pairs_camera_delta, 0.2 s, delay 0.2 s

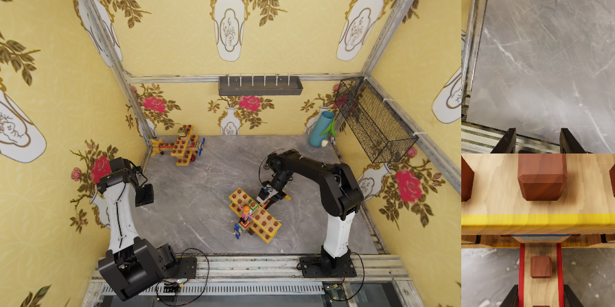R 147 222 839, -45 84 29, -70 -54 47, 31. L -335 186 756, -5 43 90, 96 -21 16, 37. Camera 882, -2 -65 -76

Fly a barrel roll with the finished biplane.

R: position x=-8 y=-3 z=-15 rotation rx=-3.3 ry=-1.6 rz=+3.2 grip=-31 | L: position x=+0 y=+0 z=+0 rotation rx=-0.1 ry=+0.1 rz=+0.0 grip=-1
